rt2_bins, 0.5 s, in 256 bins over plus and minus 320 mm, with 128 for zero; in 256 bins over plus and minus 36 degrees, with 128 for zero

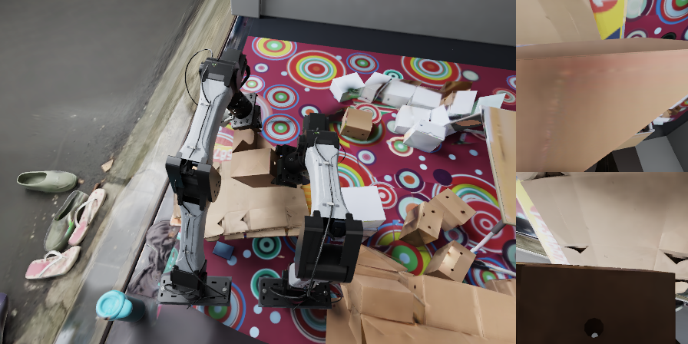R 308 -79 374, 23 49 -84, -97 1 -26, 68. L 424 -26 442, 13 -48 -86, 98 -10 20, 0. Camera -116 -26 1067, 52 0 -85, 2 -100 2

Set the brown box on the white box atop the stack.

0 128 128 128 128 128 128 75 90 133 137 124 129 127 255
